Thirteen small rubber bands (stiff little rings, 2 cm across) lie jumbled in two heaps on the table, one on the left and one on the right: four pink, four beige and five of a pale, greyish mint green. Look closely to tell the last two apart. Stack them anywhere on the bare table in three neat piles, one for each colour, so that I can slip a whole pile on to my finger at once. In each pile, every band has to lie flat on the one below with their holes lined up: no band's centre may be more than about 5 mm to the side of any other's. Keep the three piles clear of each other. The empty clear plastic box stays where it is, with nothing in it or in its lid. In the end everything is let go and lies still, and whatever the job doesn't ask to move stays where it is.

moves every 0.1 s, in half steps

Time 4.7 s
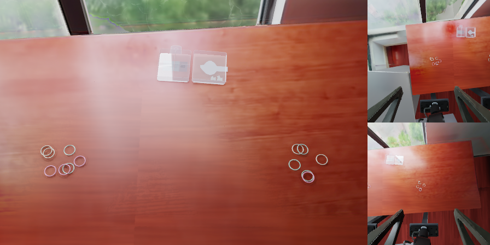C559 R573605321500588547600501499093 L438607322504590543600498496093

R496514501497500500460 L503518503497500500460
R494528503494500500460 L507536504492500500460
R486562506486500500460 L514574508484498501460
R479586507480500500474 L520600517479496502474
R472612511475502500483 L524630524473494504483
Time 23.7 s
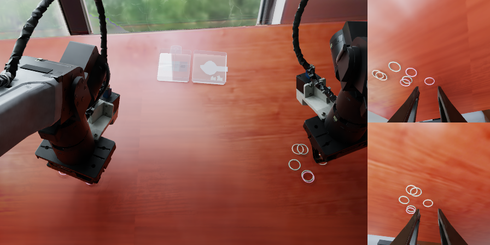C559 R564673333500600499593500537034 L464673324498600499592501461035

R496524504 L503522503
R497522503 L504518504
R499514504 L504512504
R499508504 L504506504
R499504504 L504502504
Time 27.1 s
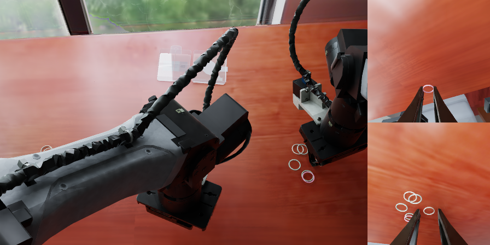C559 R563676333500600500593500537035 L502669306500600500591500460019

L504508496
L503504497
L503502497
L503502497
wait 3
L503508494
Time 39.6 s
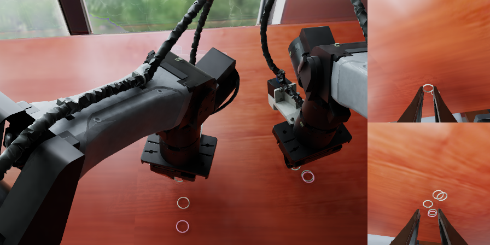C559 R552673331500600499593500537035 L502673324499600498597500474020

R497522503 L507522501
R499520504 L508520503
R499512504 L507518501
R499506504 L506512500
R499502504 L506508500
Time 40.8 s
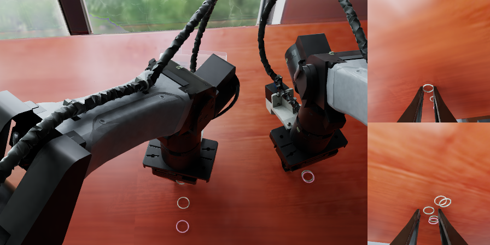C559 R552676331500600500593500537035 L503675324500600499597500474020

L501504499
L501504499
L501504499
L501504499
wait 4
R500502500500498500493
R500502500500498500493
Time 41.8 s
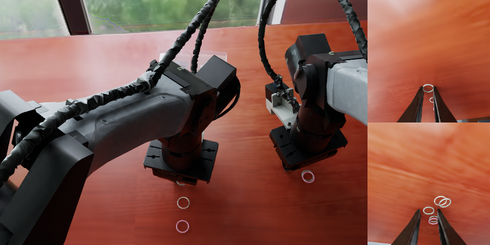C559 R552676331500600500593500537031 L503676324500600499597500474020

R500502500500498500484 L500500500500500500516
R500502500500498500488 L500500500500500500516
R501500499500498500493 L500500500500500500510
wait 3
R501484499500500500507 L500484500
R501466499 L500470500
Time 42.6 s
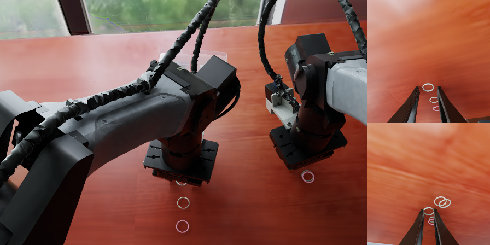C559 R552676331500600500593500537020 L503676324500600499597500474034

R493454499 L490458504500504500500
R484440501 L479446510503506500500
R452438503 L436444522504516499500
R426440500506500503500 L395440532506526497500
R398448495506504503500 L350444543508536497500
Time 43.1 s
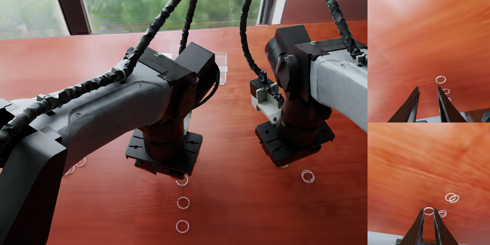C559 R543671330501600498592500540020 L493671326500600498595499469034

R383456493506506503500 L329456542507544499500
R376462495507510504500 L332468536506552500500
R373470495506512503500 L342474538507556501500
R384480495503514503500 L371474530507554501500
R394488496499516501500 L397474525507548501500
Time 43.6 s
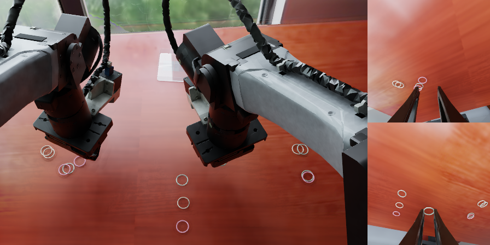C559 R517667328499600502591500542020 L461669334501600499587499451034

R419488496499516501500 L445482513507538501500
R436486499500514503500 L479490504504528501500
R462496493499512501500 L503496500504520501500
R476506490497508500500 L510502499504512501500
R484514490496506499500 L510504499503508500500
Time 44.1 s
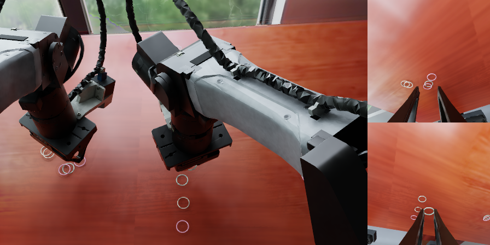C559 R507668327499600501592500539020 L458670333500600498580498441034

R487516490 L507502501504506501500
R489514492 L503498506
R490512493499502501500 L501498504
R493510496 L500496506
R493506499 L499494504
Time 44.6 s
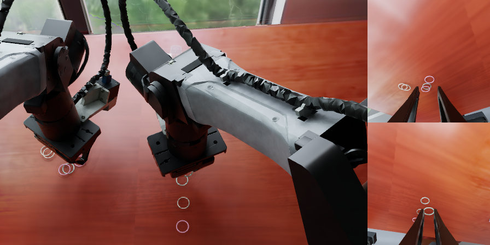C559 R505670325500600500592500539020 L459671333500600498580499440034

R496504499 L497494503
R496502499 L497494503
R496502499 L496494504
L496494504
L496494504
L496494504
L496494504
L497494503
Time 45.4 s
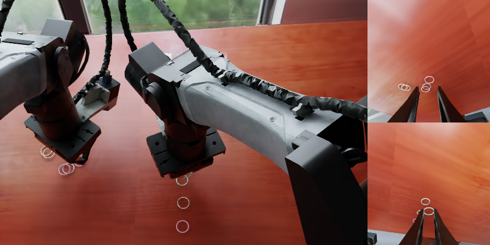C559 R505671325500600500593500538020 L459671333500600498580499439034

L497494503
L499494504
L499494504
L499494504
L499494504
L499494504
L500494503
L500494503
L500494503
L500494503
L500494503
L500494503
L500494503
L500494503
L500494503
L500494503
L500496503
L500496503
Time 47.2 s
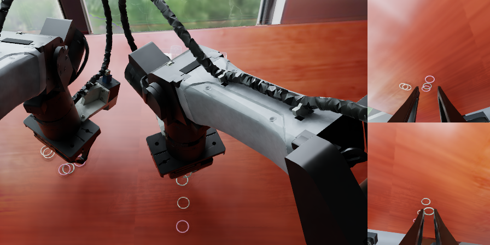C559 R505671325500600500593500538020 L459671333500600499579499439034

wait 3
R499508499 L503506500
R494516494 L504514499
R493524493 L503522497
R496530490 L504530493
R500532492 L503534489
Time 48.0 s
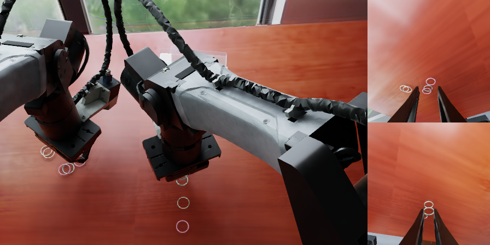C559 R503673325499600501592500538020 L459672334500600501579500439034

R503528494 L504534490
R503522494 L503528492
R503516494 L503526492
R504510493 L503524489493500501500
R504508493 L501524487492500500500
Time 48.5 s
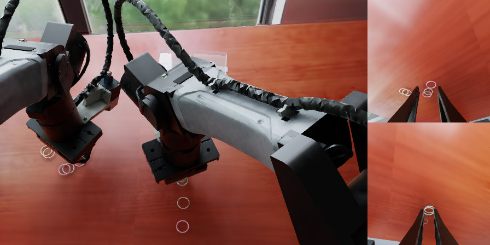C559 R503675325499600501592500538020 L459673335500600503579501439034

R506508491 L501524484492500500500
R507508493 L501524484492498500500
R507508493 L500524486492498500500
R507508493 L500524486492500503500
R507508493 L500524486492500503500
R507508493 L500524486492500503500
R507508493 L501524484492498500500
R504506496 L501524484492498500500
R501502499 L501524484492500500500
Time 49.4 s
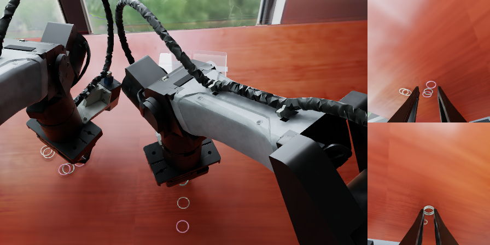C559 R504676324500600500593500538020 L459673335500600503579501439034

L500524486492500500500
L500524486492500500500
L500524486493498501500
L500524486492498503500
L500524486490498501500
L501524484492500500500
L501524484492500500500
L501524484490500501500
L499524484490498501500
L500524486490498501500
L501524484490498501500
L501524484490500501500
L500524486492500500500
L501524484492500500500
L501524484492498500500
L500524486490498501500
L499524484492498503500
L499524484490500501500
L500524486490500501500
L501524484492500500500
L501524484492498500500
L501524484490498501500
L500524486490498501500
L499524484490500501500
L500524486490500501500
L500524486490500501500
L501524484492498500500
L501524484492498500500
L501524484490498501500
L499524484490500501500
L499524484490500501500
L500524486490500501500
L500524486490498501500
L501524484490498501500
L500524486492498500500
L501524484492500500500
L501524484490500501500
L499524484490500501500
L499524484490498501500
L500524486490498501500
L500524486490498501500
L500524486490500501500
L501524484490500501500
L501524484490500501500
L501524484490498501500
L501524484492498500500
L501524484492500500500
L500524486492500500500
L499524484490500501500
L499524484490498501500
L499524484490498501500
L500524486490498501500
L500524486490500501500
L500524486490500501500
L501524484490500501500
L501524484492498500500
L501524484492498500500
L500524486490498501500
L500524486490500501500
L499524484490500501500
L500524486490500501500
L500524486492498500500
L500524486490498501500
L501524484490498501500
L500524486490500501500
L500524486490500501500
L500524486492500500500
L500524486490498501500
L500524486490498501500
L499524484490498501500
L500524486490500501500
L500524486490500501500
L500524486492500500500
L501524484492498500500
L501508484490498501500
L499492484490498501500
L494478489493498501500
L491466494
L482462499500498500500
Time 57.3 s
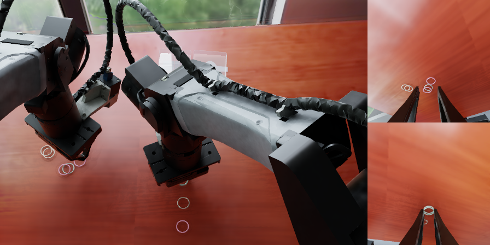C559 R504676324500600500593500538020 L459670335500600502579501438034

L475462503
L480484497
L494506492
L507522484492500500500
L511530483490500501500
L511532480490500501500
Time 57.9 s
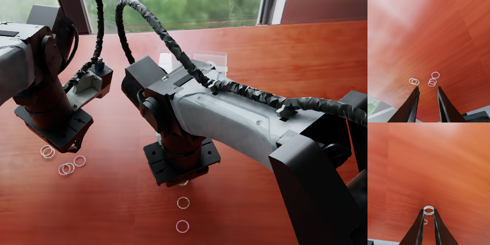C559 R504676324500600500593500538020 L457666336500600504579502439034

L511534480489500500500
L507534482489500500500
L506530486490498501500
L503530486490498501500
L503530486490498501500
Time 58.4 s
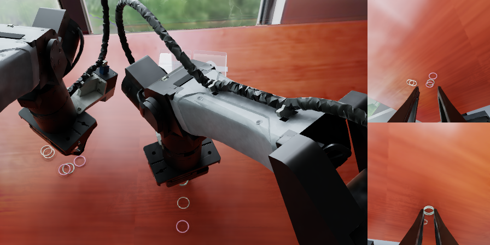C559 R504676324500600500593500538020 L458667335500600503578502438034

L503530486490496501500
L503530486490496501500
L501530484489496500500
L501530484489498500500
L501530484490498501500
L501530484490498501500
L501530484490498501500
L500530486490498501500
L501530487490498501500
L503530486490498501500
L501530484489498500500
L503528486489498500500
L501530484489498500500
L500530486490498501500
L500528486490498501500
L500528486490498501500
L500528486490498501500
L500528486490498501500
L501528484490498501500
L501526487492498500500
L503516492494498500500
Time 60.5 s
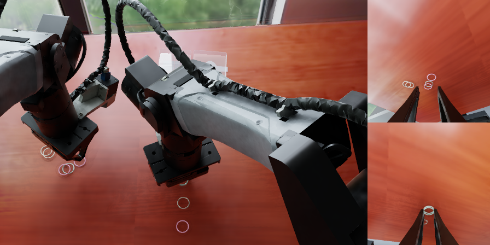C559 R504676324500600500593500538020 L458669334499600500578501438034

L503510497
L501508496
L501508496
L486504489
L470500482499496499500
L452492472500494500500
L438480472504494499500
L459482479504498499500
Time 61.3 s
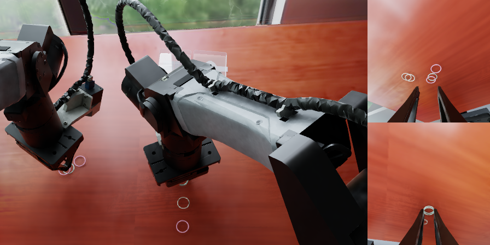C559 R504676324500600500593500538020 L451670330499600499581500441034

L484496485501504499500
L508512486497506500500
L514518486496506499500
L514516491
L511514494497502500500
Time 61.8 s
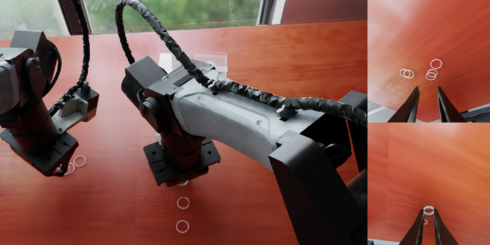C559 R504676324500600500593500538020 L451671328499600498580499440034

L508512494
L507510496
L503510494
L501510493
L501510493
L501510493
L501508493
L501508493
L501508496
L501506496
L501506496
L501504496
L501504496
L501504496
L501504496
L501504496
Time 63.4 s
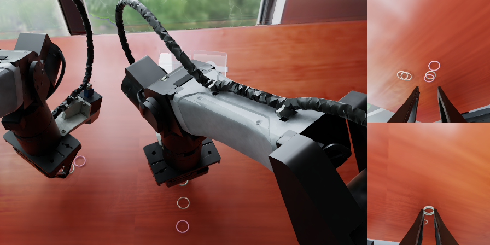C559 R504676324500600500593500538020 L452672327499600498579499439034

L501504496
L501504499
hold
hold
hold
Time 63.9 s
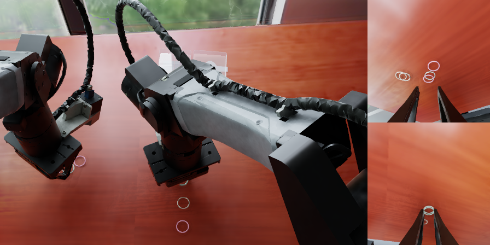C559 R504676324500600500593500538020 L452673327499600497580499439034

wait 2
L501504501
L503510503501502499500
L504514501
L504516501504502499500
L504516501
L503514503
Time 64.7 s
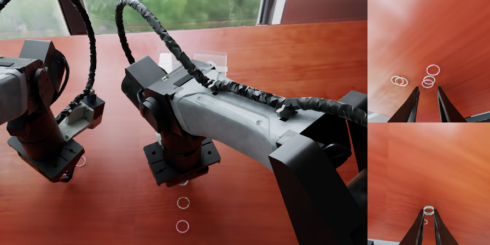C559 R504676324500600500593500538020 L452675327499600498579499439034

L503508506
L503504506
L501502501
hold
hold
hold
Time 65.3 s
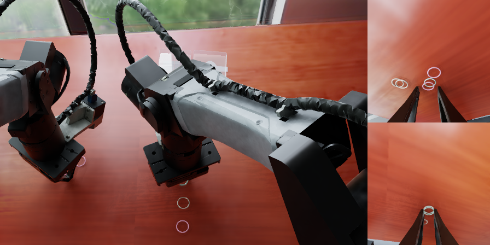C559 R504676324500600500593500538020 L452676328499600499579500439034

R501500499499500499516 L501502499499500499482
R501500499499500499516 L501502499499500499482
R500500500500500500510 L501500499499500499489
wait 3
R501488499 L501484501500500500507
R501472499 L501468501
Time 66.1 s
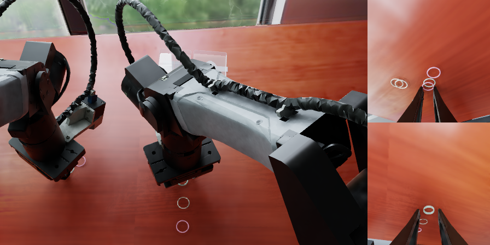C559 R504676324500600500593500538035 L452676327499600498579500439019

R511462503500496500500 L510456499
R520452506501492499500 L520444497
R561452515503474500500 L551444483504498499500
R599450525504458501500 L578444470506496497500
R644454539506438503500 L609454453506494497500
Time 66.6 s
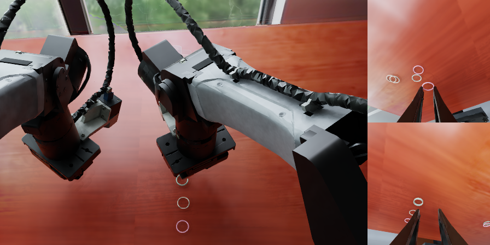C559 R512671327500600499588500547035 L462670325499600499578500437019

R670466539504422501500 L627466440504490496500
R676478536503408497500 L634478430501486496500
R674484535503400497500 L633482429501482496500
R657486532504400499500 L621482437501478496500
R644484528504402499500 L611480444504478496500
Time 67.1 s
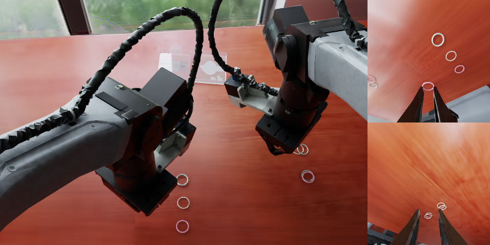C559 R547668337500600500560500580035 L489668311500600499577500436019

R612482521504416499500 L589480464504478496500
R586482518504428499500 L573482477504480496500
R542492511504448499500 L544496487501484499500
R511506500499464499500 L524508490499488501500
R493518493496478499500 L513512493499492501500
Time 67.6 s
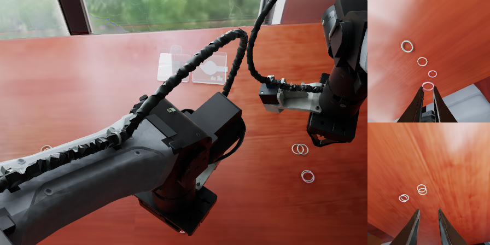C559 R561667340500600502532498595035 L501668305500600500581500441019

R486524492496488499500 L511512494
R486526489496492499500 L508510494
R487526487494494500500 L504510496
R494520489494496500500 L503508497
R497516489 L503504500
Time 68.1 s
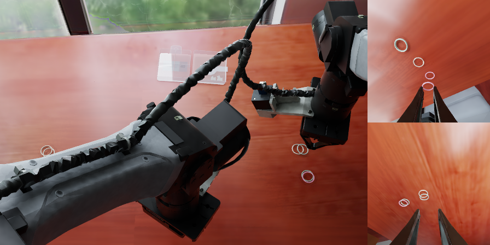C559 R559669340500600501528499596035 L502670304500600499581500442019

R497514489
R497512489
R499512487
R499512487
R499512487
R499510487
R499510487
R499510487
R499510487
R499510487
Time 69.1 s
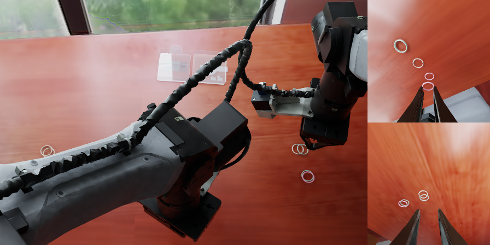C559 R559670340500600501528499596035 L502670304500600500582500442019

R499510490
R499506493
R499504496
R499504496
R499502496
hold
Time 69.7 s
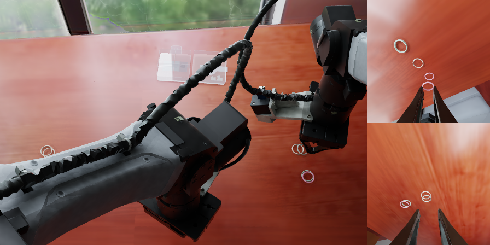C559 R558671339500600500527500596035 L502670304500600500582500442019

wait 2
R497508497 L500510497
R496516496 L500518494
R494522497 L501524493
R494524500 L503526497
R496524501 L506522503
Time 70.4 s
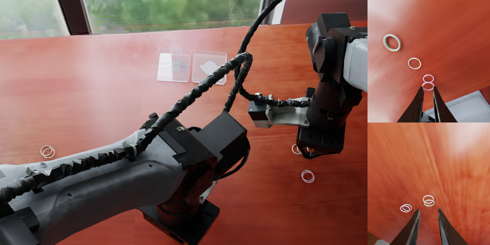C559 R558674338500600499526501596035 L501674302499600499581500442019

R497522503 L506520503
R499514504 L506512506
R500508506 L504506504
R499504504 L504502504
L503500503
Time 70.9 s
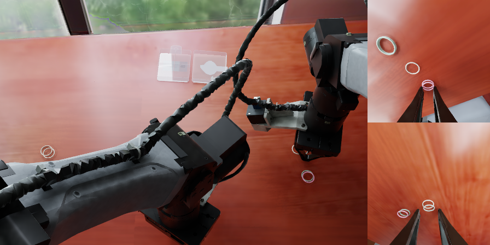C559 R557676338500600499526501597035 L502676303500600499581500442019

hold
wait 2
R500504500500502500493
R500504500500502500493
R500504500500502500484 L501500501499500501516
R500502500500502500488 L501500501499500501516
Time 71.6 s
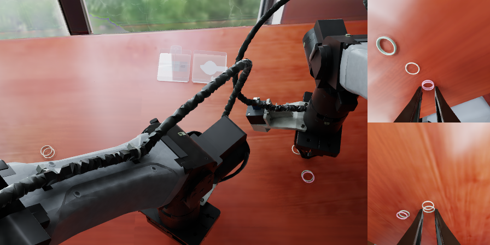C559 R557676338500600500526500597021 L502676303500600499582500442029

R500500500500502500493 L501500501500500500510
L503496503
L501498501
L501496501
R501482499500502500507 L501482501
R500462500 L501468501
R492448497500504500500 L494456509
R482436499501508499500 L487446516
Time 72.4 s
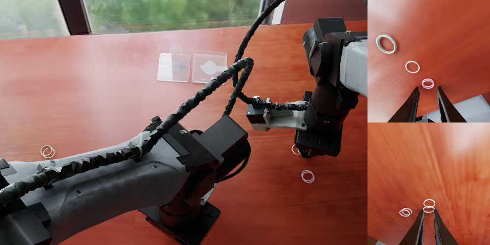C559 R557675337500600497527502596020 L502675302499600498582500442034

R448436493506522500500 L451444536503498497500
R421436486506536500500 L417446553503496497500
R388442476507552501500 L379454574504494499500
R370450475507564501500 L360466578504498499500
R361456475508574503500 L350476577503504500500
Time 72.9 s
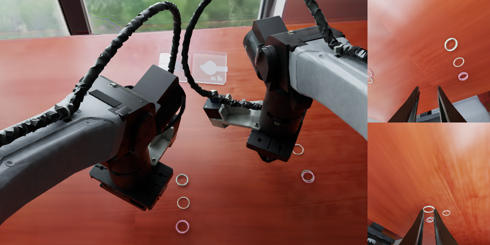C559 R536670332501600497545502589020 L483669316501600500587499451034

R358458478510582504500 L346482576503506500500
R368462482510582504500 L359482569504510501500
R380468485507578504500 L374480570504512501500
R407478489504568504500 L406482561504514501500
R429486492501556501500 L422488550501512501500
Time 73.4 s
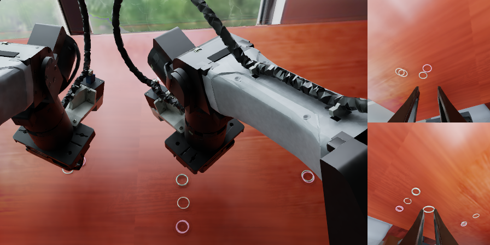C559 R510666327500600501574500567020 L456667329501600502589500455034

R459498493500540500500 L459498524499514501500
R473504496500526500500 L484506510499512501500
R484510496500516500500 L503510500499512501500
R489512497500508500500 L507512499499508501500
R490512499 L510514496497508503500
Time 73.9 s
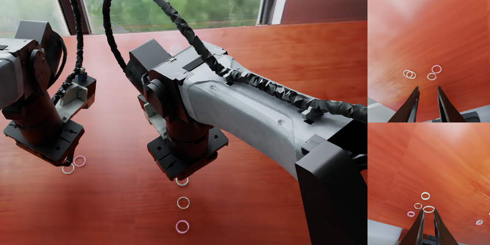C559 R506668324501600499582500557020 L453669331500600500588500452034

R492512500 L507514496496506501500
R493508501 L504510499
R493504504 L500504500
R494502506
R497500506
